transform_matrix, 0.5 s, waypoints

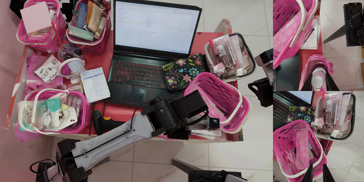R 327 -362 269, 44 21 -87, 41 -91 -1, 19. L 196 -161 188, -6 -45 -89, -100 8 3, 24. Camera 125 -13 860, 28 4 -96, 4 -100 -3
right matrix: 0.800 0.409 0.439 0.327 0.352 -0.912 0.209 -0.362 0.486 -0.013 -0.874 0.269; gripper: 0.019
left matrix: -0.053 -0.997 -0.062 0.196 -0.891 0.075 -0.448 -0.161 0.451 0.032 -0.892 0.188; gripper: 0.024

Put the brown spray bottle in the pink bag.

right matrix: 0.799 0.410 0.440 0.327 0.353 -0.912 0.209 -0.362 0.486 -0.012 -0.874 0.269
left matrix: -0.062 -0.997 -0.044 0.198 -0.878 0.076 -0.473 -0.164 0.475 0.009 -0.880 0.179; gripper: 0.018
